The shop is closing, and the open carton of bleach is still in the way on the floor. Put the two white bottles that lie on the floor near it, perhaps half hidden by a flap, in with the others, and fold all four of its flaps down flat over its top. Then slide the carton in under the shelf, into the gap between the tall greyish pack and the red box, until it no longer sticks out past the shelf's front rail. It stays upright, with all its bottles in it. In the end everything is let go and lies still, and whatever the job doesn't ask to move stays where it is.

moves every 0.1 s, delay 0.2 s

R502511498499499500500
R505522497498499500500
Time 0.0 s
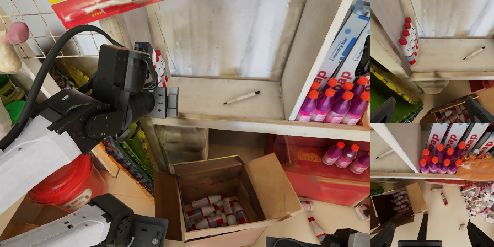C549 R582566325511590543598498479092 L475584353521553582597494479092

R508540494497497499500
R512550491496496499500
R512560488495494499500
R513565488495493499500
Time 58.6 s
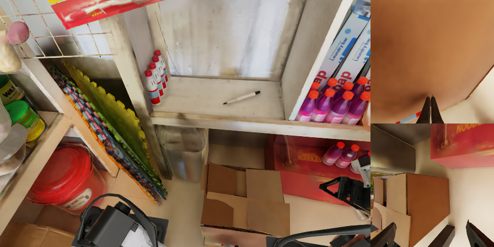C549 R595668313458577547580556480089 L528723293559520578581488443000

L479507520505497509500
L476507523505496509500
L477506524504495508500
L477506526504494507500
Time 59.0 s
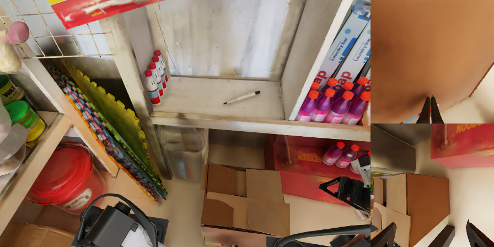C549 R595668313458577547580556480089 L528723293559521578581492442000

L478506528503494507500
L478506531503493507500
L479506533503492507500
L479505532502493507500
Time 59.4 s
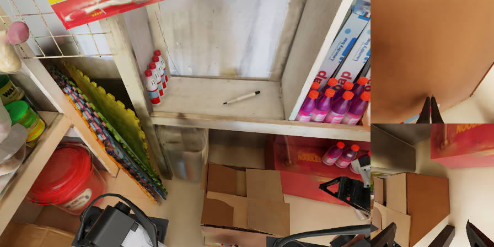C549 R595668313458577547580556480089 L528723294558521579581493442000

L480505531502493506500
L481505531502493506500
L482504531503493506500
L482504530503493506500
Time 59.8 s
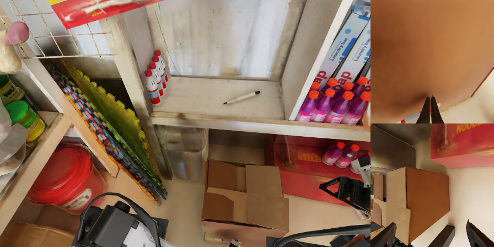C549 R595668313458577547580556480089 L528724298555523580583493445000

L483504530503493507500
L484503529502493506500
L484503528502493505500
L485503527502493505500
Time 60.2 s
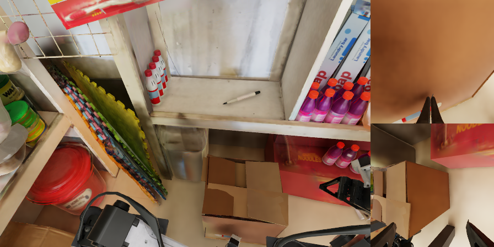C549 R595668313458577547580556480089 L528724302553524581584493447000

L485503523502494504500
L484503519502494504500
L488503513502496503500
L491502509500498501500
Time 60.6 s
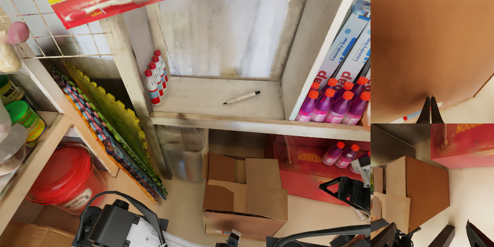C549 R595668313458577547580556480089 L529724305551525582586493449000

L495502505499499500500
L497502502499500500500
L497502502
L497502502
